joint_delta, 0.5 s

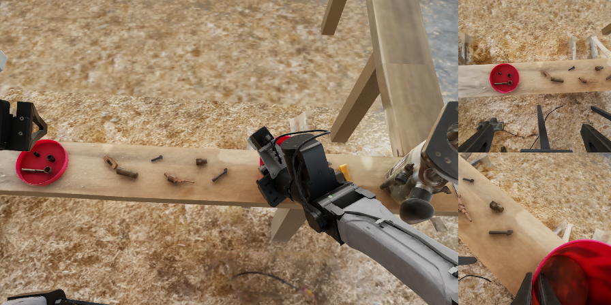R joints 35 95 53 -5 -5 -10, 341 -49 91, 50 46 -73, 71 -71 4, 8. L joints 13 78 98 -84 6 11, 277 360 307, 44 1 -90, 3 -100 0, 92. Camera 61 -11 766, 42 6 -91, 12 -99 -1

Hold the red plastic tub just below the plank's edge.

R500466531447501500492
